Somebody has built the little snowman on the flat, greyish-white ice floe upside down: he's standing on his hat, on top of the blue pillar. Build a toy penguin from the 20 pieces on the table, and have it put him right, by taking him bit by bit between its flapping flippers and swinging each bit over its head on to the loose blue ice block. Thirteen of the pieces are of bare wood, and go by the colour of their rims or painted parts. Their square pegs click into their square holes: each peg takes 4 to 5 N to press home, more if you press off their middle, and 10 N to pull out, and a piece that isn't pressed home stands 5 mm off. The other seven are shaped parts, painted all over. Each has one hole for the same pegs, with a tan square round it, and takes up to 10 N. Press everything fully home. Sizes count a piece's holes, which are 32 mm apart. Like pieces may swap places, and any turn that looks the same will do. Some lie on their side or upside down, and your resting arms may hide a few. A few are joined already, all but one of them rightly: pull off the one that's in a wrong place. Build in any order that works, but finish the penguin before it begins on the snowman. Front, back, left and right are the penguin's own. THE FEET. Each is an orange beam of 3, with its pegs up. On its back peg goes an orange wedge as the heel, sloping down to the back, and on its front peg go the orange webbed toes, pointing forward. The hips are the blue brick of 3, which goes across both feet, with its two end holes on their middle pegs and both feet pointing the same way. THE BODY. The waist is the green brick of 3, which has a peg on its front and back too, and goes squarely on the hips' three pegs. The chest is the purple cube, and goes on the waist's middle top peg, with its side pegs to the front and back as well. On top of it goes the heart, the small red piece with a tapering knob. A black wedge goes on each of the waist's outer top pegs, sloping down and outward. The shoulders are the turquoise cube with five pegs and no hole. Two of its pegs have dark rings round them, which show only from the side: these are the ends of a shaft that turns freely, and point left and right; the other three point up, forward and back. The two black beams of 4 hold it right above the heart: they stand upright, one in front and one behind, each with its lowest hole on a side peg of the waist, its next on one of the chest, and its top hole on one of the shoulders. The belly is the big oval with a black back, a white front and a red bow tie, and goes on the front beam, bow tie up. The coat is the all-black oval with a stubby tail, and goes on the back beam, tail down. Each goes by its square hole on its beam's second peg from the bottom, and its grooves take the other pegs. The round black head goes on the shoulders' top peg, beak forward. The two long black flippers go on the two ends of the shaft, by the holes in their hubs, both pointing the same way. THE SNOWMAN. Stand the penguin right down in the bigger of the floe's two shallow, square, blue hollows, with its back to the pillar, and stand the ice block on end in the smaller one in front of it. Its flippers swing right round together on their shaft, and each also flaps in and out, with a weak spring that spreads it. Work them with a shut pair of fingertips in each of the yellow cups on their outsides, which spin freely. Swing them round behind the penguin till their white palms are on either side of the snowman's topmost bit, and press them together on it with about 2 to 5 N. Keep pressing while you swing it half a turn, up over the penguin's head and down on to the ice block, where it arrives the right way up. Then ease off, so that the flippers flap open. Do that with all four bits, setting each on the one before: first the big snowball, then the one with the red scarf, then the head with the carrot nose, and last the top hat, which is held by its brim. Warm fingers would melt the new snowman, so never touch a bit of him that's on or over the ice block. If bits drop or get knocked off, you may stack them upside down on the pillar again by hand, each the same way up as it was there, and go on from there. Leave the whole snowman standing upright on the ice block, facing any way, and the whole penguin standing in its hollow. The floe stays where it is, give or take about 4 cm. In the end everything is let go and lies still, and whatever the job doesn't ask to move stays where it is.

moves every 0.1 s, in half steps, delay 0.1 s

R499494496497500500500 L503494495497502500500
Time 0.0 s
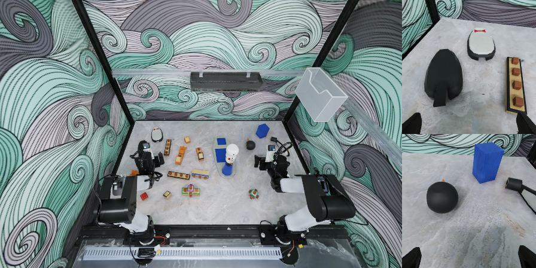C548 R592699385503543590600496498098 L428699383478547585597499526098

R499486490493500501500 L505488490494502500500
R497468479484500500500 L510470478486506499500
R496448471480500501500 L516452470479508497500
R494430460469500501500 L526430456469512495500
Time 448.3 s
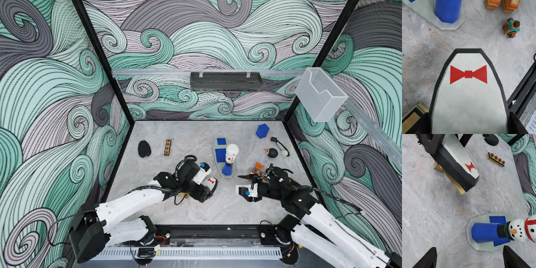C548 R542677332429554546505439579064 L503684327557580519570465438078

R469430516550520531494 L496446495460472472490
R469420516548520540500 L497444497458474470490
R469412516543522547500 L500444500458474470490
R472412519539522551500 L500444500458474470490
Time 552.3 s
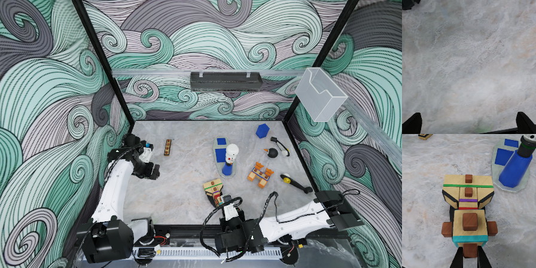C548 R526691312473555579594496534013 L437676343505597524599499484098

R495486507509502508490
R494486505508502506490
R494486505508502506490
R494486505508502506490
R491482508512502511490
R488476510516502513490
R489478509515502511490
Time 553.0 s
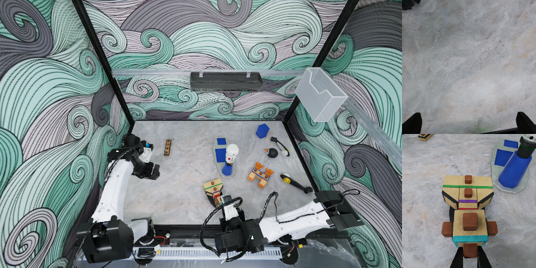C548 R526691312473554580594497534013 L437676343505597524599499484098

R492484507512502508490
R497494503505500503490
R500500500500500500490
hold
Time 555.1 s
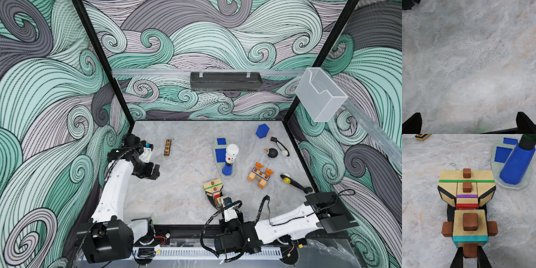C548 R526697313473551582595498532013 L437676343505597524599499484098

R499504498
R499502498
hold
hold
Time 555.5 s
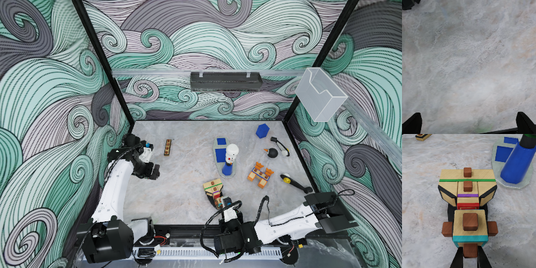C548 R525697313473551582595499532013 L437676343505597524599499484098

hold
hold
hold
hold
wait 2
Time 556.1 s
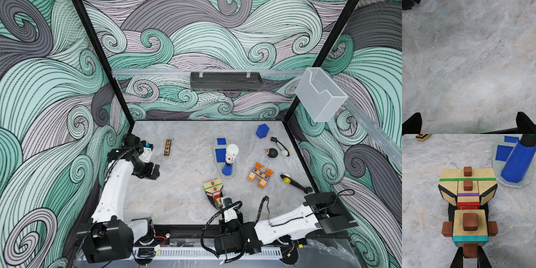C548 R525698313473551582595501532013 L437676343505597524599499484098

hold
R500502503
R500504503
R498506504
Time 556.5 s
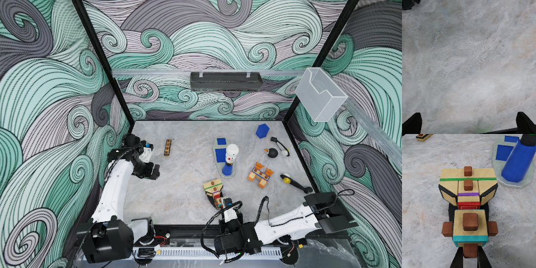C548 R525698313472551582595501531013 L437676343505597524599499484098

R498506504
R498504504
R498500504
R498498504
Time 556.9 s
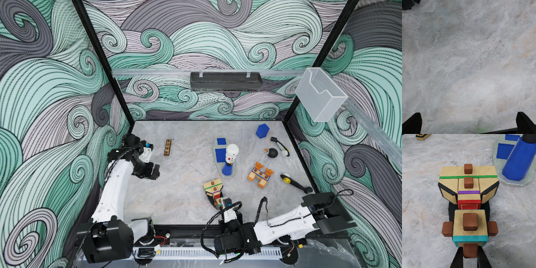C548 R525699313472551581595502531013 L437676343505597524599499484098

R500498506
R500498506
R501498504
R501500504
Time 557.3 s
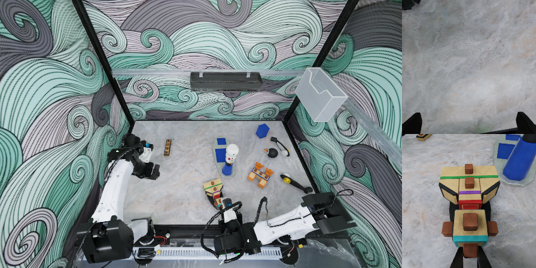C548 R525699313472551581595502531013 L437676343505597524599499484098

R501500504
R501498504
R501498504
R501498504
R501498504
R501498504
R502500506
R502502506
R502502506502498496490
R502504506503498495490
R501502504
R500500506
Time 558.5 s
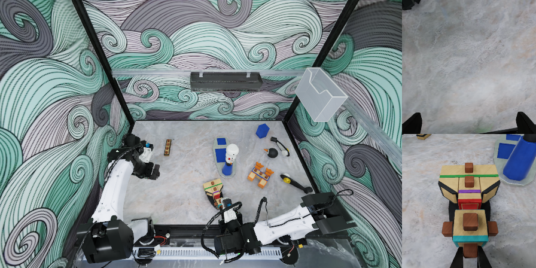C548 R525700313472551581595501532012 L437676343505597524599499484098

R500498506
R500498506
R501498504
R501498504
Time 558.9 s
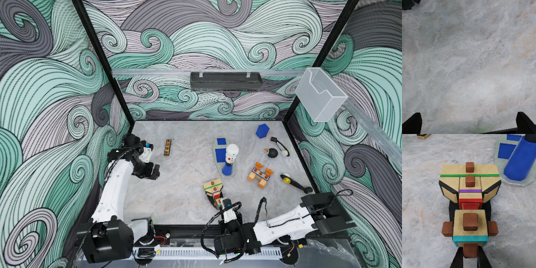C548 R525700313472551581595500533012 L437676343505597524599499484098

R501498504
R501498504
R501498504
R501498504
R501498504
R501498504
R501498504
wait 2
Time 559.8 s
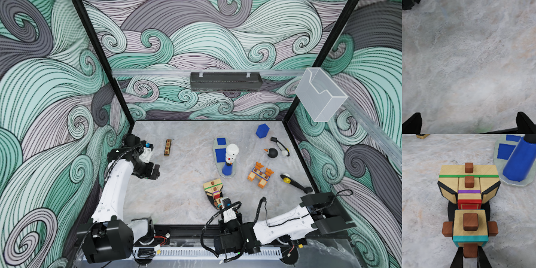C548 R525700313472551582595499532012 L437676343505597524599499484098

hold
hold
R500504500
R498510501500500503490
R500514500
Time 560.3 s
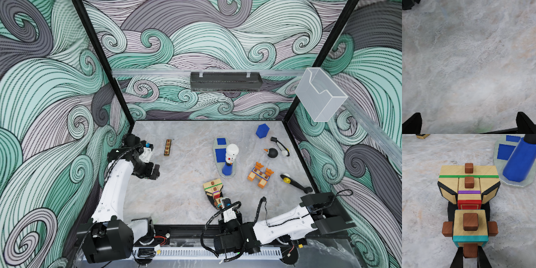C548 R525700313472550582595499533012 L437676343505597524599499484098

R500516500
R499510498
R499508498
R499504498
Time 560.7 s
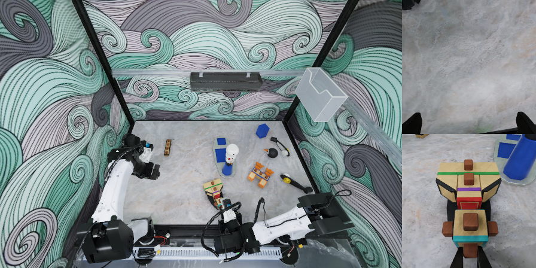C548 R525702313472550582595500532012 L437676343505597524599499484098

hold
hold
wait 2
R500502500497500500518
R500502500497500500518
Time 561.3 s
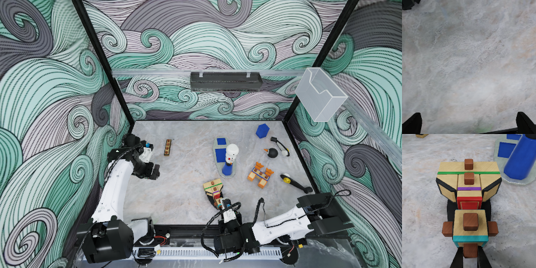C548 R525702313472550582595500532014 L437676343505597524599499484098

R500502500498500501515
hold
hold
hold
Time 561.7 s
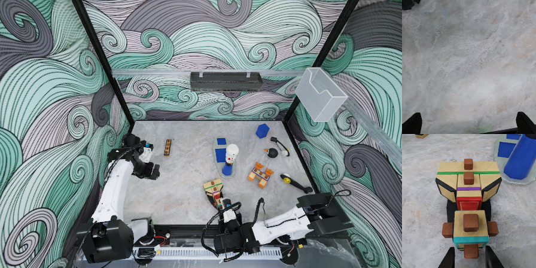C548 R525702314472550582595501532029 L437676343505597524599499484098

R502492490
R504484486
R507468475
R508450467
R507440465497502503500
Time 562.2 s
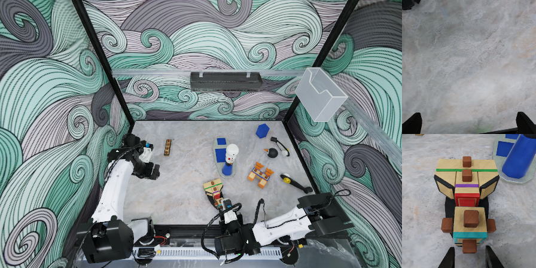C548 R526701312472551582594499533029 L437676343505597524599499484098

R512442471497506503500
R517454486492510497500
R518464493486514493500
R514472504475520490493
